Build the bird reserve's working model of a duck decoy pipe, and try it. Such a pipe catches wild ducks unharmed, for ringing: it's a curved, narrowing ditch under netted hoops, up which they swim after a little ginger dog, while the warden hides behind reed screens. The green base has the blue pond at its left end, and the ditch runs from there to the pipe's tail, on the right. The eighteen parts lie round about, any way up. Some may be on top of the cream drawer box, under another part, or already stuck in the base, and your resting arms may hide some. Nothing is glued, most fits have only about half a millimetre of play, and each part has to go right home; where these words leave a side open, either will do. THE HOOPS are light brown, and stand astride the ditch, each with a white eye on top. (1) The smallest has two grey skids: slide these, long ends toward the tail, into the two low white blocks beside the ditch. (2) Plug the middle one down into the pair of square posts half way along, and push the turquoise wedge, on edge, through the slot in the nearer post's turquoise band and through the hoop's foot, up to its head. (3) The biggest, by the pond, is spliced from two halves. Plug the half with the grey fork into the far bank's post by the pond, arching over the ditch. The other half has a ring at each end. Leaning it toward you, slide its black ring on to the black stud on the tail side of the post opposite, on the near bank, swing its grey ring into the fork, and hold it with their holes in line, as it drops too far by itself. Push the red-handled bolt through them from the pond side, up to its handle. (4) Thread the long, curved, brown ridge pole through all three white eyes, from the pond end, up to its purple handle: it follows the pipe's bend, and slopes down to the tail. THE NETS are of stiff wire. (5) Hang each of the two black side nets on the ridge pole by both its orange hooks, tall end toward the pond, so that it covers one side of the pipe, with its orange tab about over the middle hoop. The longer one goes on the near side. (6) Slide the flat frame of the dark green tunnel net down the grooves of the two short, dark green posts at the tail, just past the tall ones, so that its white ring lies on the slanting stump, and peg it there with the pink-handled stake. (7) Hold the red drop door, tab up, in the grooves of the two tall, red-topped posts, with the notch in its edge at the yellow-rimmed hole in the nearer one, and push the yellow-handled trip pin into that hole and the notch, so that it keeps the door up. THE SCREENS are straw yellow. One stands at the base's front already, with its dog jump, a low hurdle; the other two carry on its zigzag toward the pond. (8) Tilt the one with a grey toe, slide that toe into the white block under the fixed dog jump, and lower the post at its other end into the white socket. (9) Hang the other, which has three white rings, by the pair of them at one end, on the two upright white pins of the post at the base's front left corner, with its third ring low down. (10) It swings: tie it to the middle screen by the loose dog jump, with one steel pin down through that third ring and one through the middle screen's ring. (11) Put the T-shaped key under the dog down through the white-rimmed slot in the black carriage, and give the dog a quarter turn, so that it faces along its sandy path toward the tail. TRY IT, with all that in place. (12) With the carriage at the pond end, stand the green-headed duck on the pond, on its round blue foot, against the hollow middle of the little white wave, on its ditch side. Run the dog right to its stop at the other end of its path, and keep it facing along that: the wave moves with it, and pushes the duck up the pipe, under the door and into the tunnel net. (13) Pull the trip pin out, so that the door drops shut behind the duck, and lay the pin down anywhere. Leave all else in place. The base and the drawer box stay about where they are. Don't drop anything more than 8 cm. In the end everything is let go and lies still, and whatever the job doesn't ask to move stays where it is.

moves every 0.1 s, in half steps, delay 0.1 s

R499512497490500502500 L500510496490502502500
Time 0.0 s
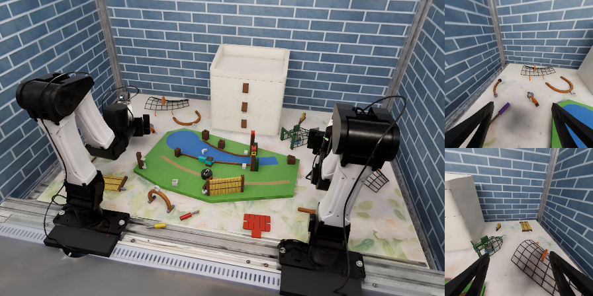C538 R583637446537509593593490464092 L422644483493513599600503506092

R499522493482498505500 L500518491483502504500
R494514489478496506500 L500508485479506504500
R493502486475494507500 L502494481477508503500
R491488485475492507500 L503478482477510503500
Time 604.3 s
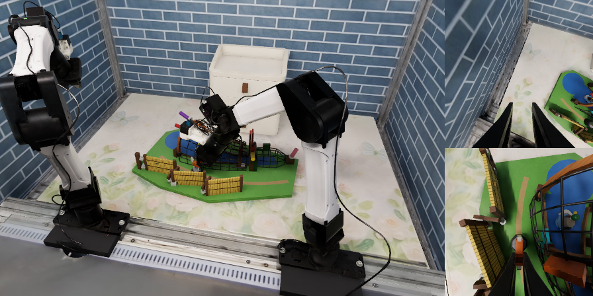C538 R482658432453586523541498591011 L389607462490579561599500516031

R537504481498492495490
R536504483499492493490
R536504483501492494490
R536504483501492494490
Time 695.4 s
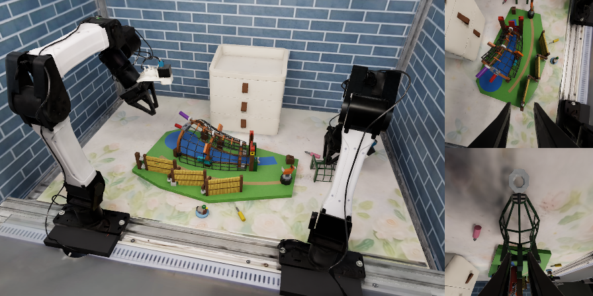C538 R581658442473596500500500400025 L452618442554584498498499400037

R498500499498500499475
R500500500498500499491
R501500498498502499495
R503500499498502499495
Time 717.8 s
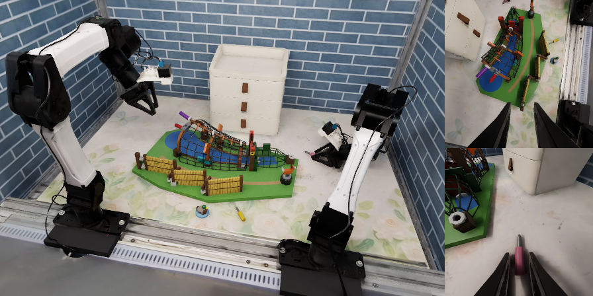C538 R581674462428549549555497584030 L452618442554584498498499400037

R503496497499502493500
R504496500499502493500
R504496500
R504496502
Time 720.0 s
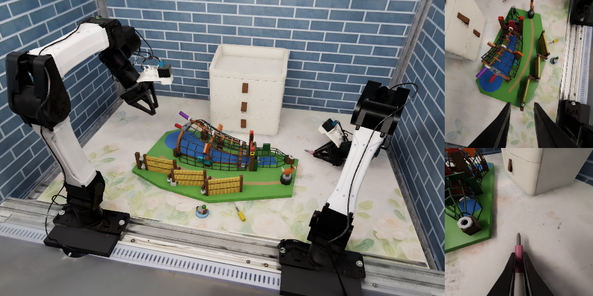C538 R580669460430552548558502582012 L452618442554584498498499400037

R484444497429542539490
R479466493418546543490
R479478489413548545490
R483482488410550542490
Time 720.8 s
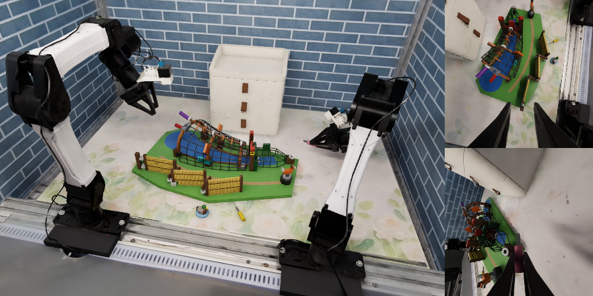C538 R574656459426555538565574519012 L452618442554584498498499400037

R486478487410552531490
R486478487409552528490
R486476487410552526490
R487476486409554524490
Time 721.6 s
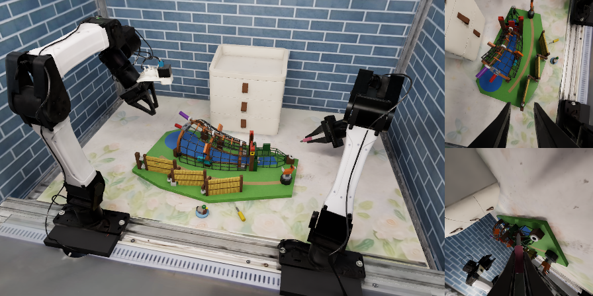C538 R568648456423559527526566429012 L452618442554584498498499400037

R487476479408556517490
R488476482409556515490
R489478480409556513490
R489486484415554511490
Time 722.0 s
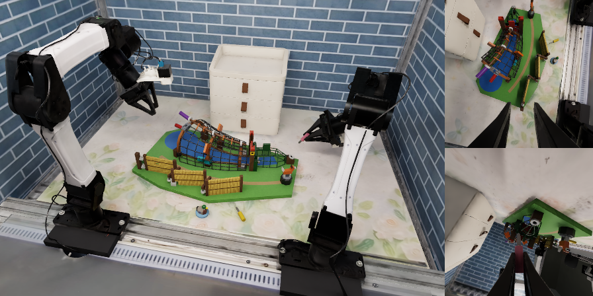C538 R566645455423560522501536407012 L452618442554584498498499400037

R490492489420552509490
R489518495442538503490
R488542497464524497490
R488556493477512497490
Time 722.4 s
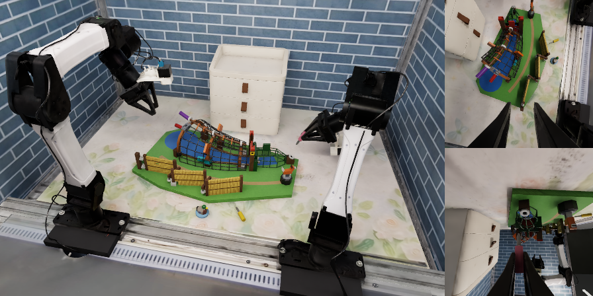C538 R564645455423561518477501403012 L452618442554584498498499400037

R488562488483504495490
R496544494490502493490
R501532498492500492490
R505526498492500492490
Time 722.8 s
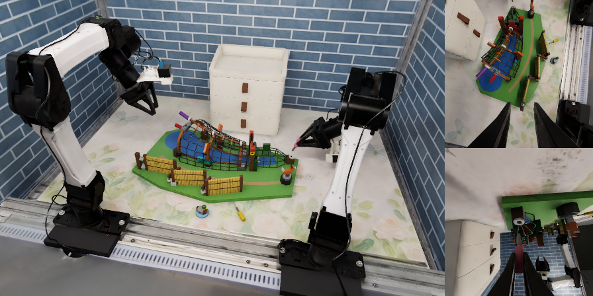C538 R561650453423561517475496403012 L452618442554584498498499400037

R506524496492500492490
R504524495492498492490
R504522495492498492490
R502520494493498495490
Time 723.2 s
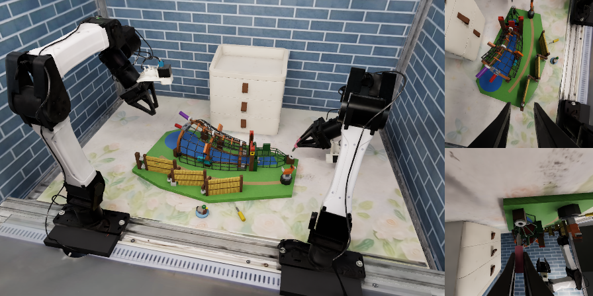C538 R562651454424563517475496403012 L452618442554584498498499400037

R502518494494500498490
R502514496
R499512497
R501508498
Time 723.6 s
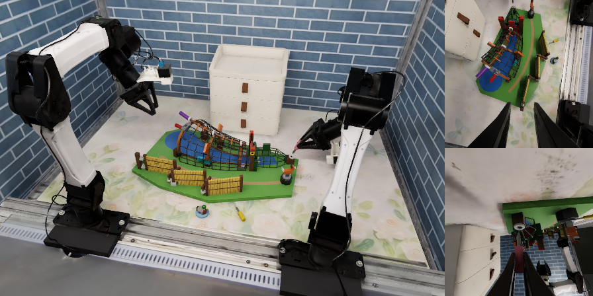C538 R562653453425564516475494403012 L452618442554584498498499400037

R500504500
hold
hold
hold
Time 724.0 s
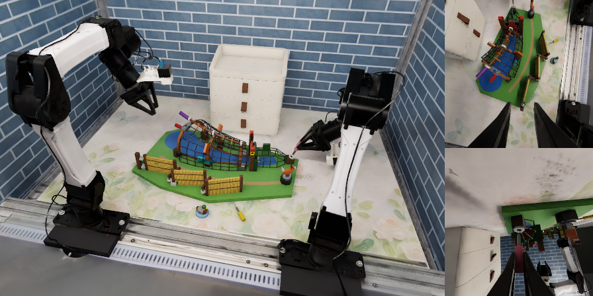C538 R562653453425564515475493403012 L452618442554584498498499400037

hold
R498502499498500499490
R498508499
R496510498
R496514498
R496514500498498499490
R496512500
R497508501
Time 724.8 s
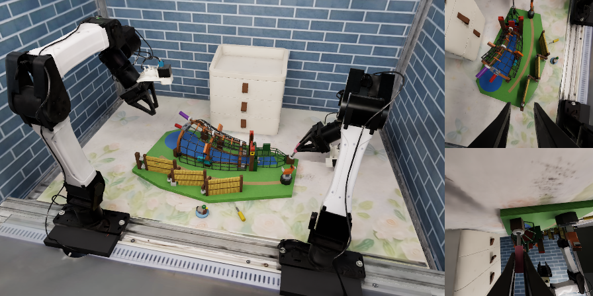C538 R562655453424564514475492403012 L452618442554584498498499400037

hold
hold
hold
R497508501
R495512502
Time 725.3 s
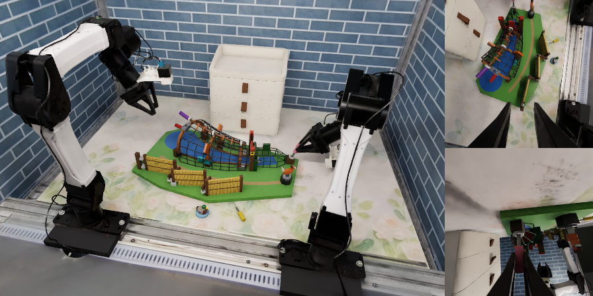C538 R561656453425564514475493403012 L452618442554584498498499400037

R496512500
R496514500
R495516502
R495512502
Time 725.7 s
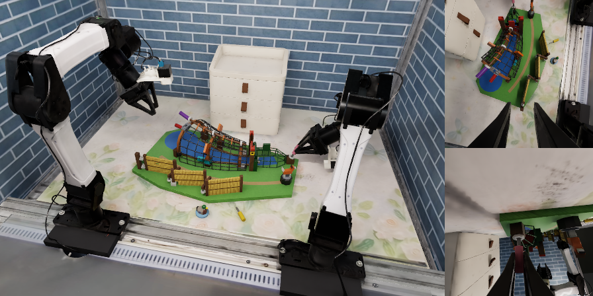C538 R561657453425564514476493403012 L452618442554584498498499400037

R496516500
R496516500
R496512500
R496514498
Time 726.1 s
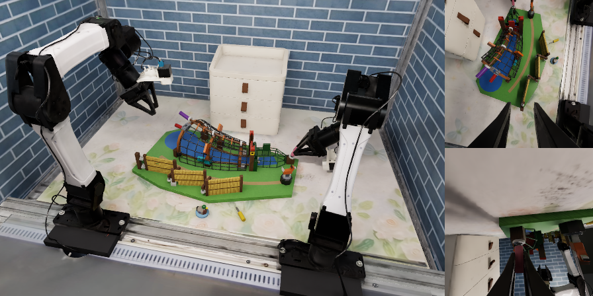C538 R560660453425564514476493403012 L452618442554584498498499400037

R498516495496500498490
R500514496
R501512494
R501512494
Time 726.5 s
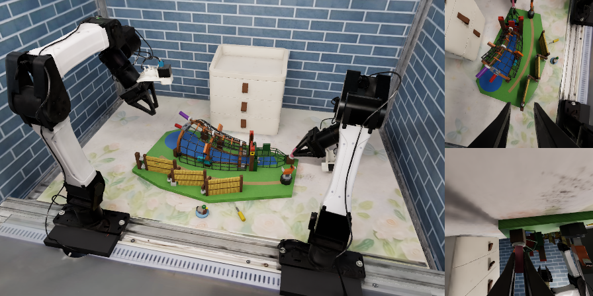C538 R560660453425564514476493403012 L452618442554584498498499400037

R500512496
R500512496
R500512496
R500510496
R500510496
R500510496
R501510494496500498514
R500510496496500498509
R500510496496500498507
hold
R500490504
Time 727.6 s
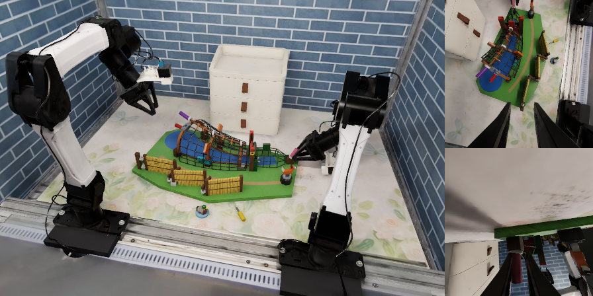C538 R559663452425565512476490403021 L452618442554584498498499400037

R500488504
R500488504
R512474498504500502500
R521458492503498503500
R538442484502494501508
R552432477502490496508
R518430469505474483506
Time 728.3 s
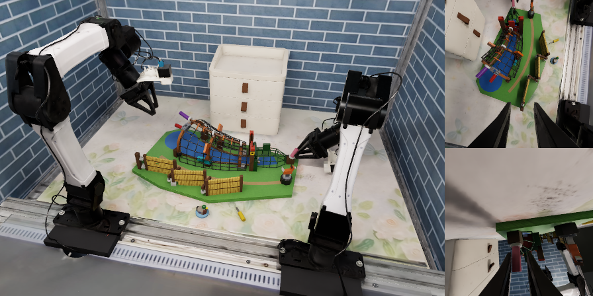C538 R563658452425565511477490403028 L452618442554584498498499400037

R474434460509458474500
R429442447513442464500
R406444444517434461500
R401458431521428457500
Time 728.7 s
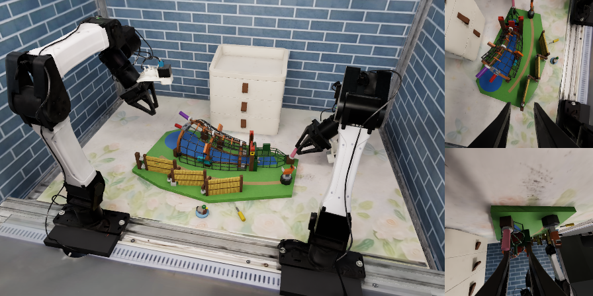C538 R554650447434575498500498400029 L452618442554584498498499400037

R404474419522426455500
R414488411524424454500
R424492415531422454500
R438496421537424455500
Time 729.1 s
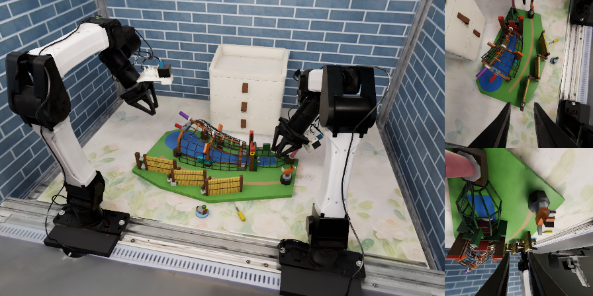C538 R534646432455588483540503409029 L452618442554584498498499400037

R447500427542424457500
R458504432545424461500
R465506435549424462500
R473506442552426466500
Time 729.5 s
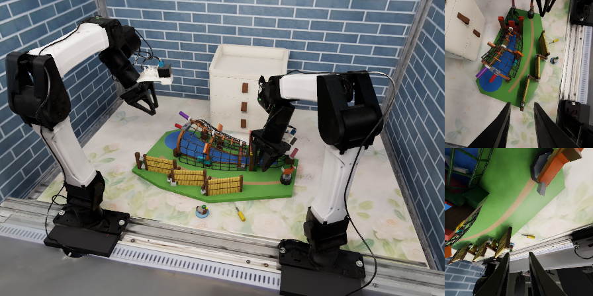C538 R522647415479597485575506435029 L452618442554584498498499400037

R477504447557426470500
R480504456559426473500
R482506462562428477500
R480510470566428483500
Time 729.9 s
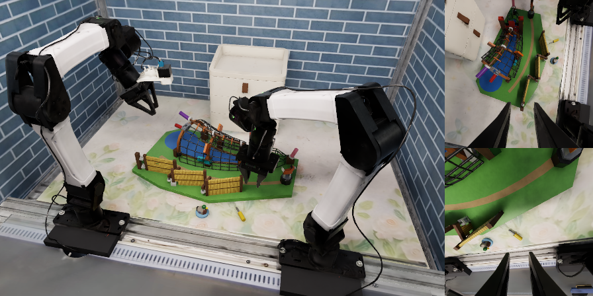C538 R516649400495600503596506473029 L452618442554584498498499400037

R481512474569430486500
R473516482571430496500
R462518488575430504500
R463536495564438508500
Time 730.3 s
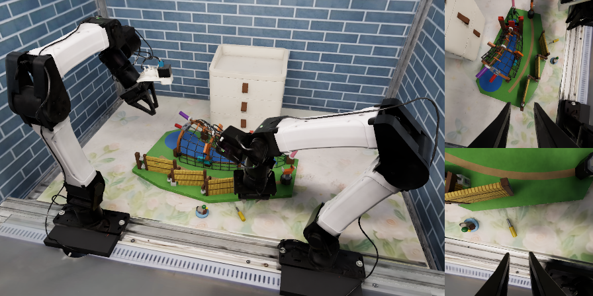C538 R515655388494596529599502516029 L452618442554584498498499400037

R465550500552446510500
R478544516536470507500
R485532529526486505500
R479504532520496509500
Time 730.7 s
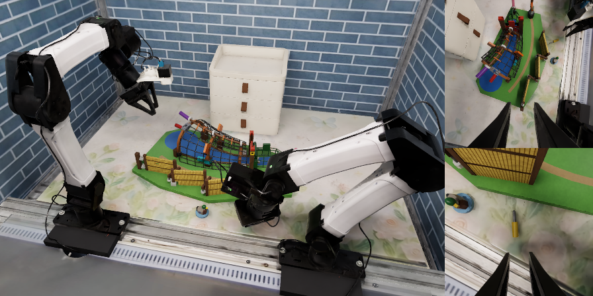C538 R516666385487591541593496538029 L452618442554584498498499400037

R480494526517498507500
R484488521512498507500
R488490519511498505500
R490490518509500504500
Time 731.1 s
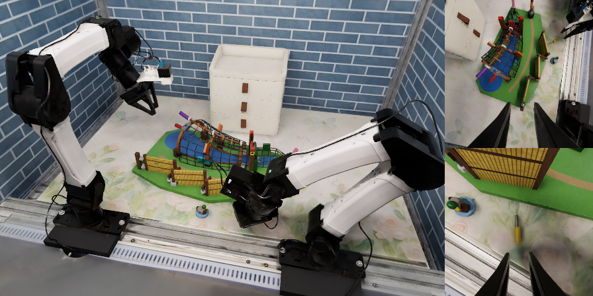C538 R514667386485589543592497539029 L452618442554584498498499400037

R493492517509500504500
R494492515507500503500
R497494512506500502500
R499498506
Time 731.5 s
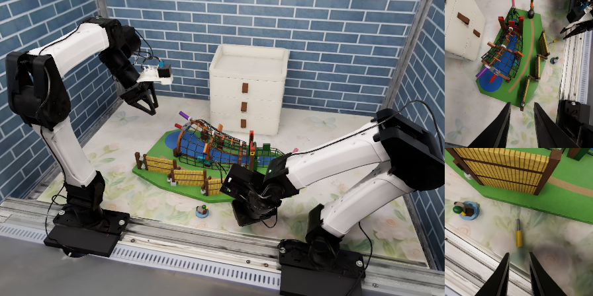C538 R513666387484588545592497539029 L452618442554584498498499400037

hold
hold
hold
hold
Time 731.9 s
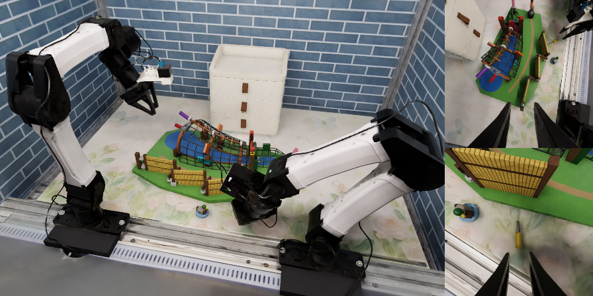C538 R513666388484587546592496539029 L452618442554584498498499400037

R493504506501498503500
R486512512502496505500
R483518514503496503500
R483524514
R482522512
